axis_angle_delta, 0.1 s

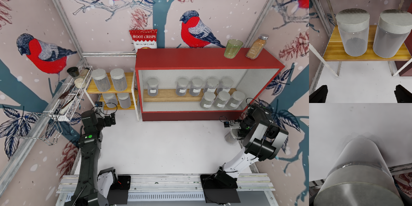R 265 -494 101, -3 -1 -100, 97 -25 -2, 79. L 321 354 256, 90 0 -44, 0 -100 0, 92. Camera -123 66 883, 65 0 -76, -1 -100 0

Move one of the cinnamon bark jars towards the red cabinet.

right position: 0.2 0.2 -0.4; rotation: 0.98 -0.18 0.00 0.9; gripper: 7.5
left position: 0.0 0.0 0.0; rotation: 0.05 -0.70 -0.71 0.2
